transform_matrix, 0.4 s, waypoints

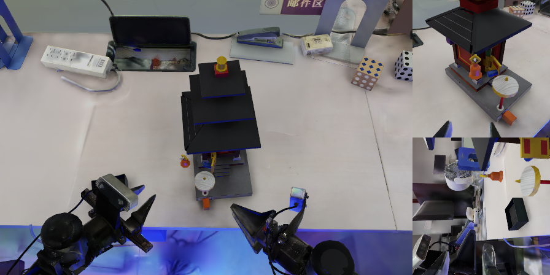R 214 -51 191, 65 75 -12, -3 -13 -99, 26. L 258 122 171, 74 -61 -29, -64 -77 1, 31. Camera 0 -2 862, 48 1 -88, -1 -100 -1
right matrix: 0.755 -0.027 0.655 0.214 -0.652 -0.132 0.747 -0.051 0.066 -0.991 -0.118 0.191; gripper: 0.026
left matrix: 0.228 -0.637 0.736 0.258 -0.182 -0.771 -0.610 0.122 0.956 0.005 -0.292 0.171; gripper: 0.031

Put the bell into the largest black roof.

right matrix: 0.755 -0.028 0.655 0.214 -0.652 -0.133 0.746 -0.051 0.066 -0.991 -0.119 0.191; gripper: 0.027
left matrix: 0.236 -0.638 0.733 0.258 -0.192 -0.770 -0.608 0.123 0.953 0.003 -0.304 0.167; gripper: 0.032
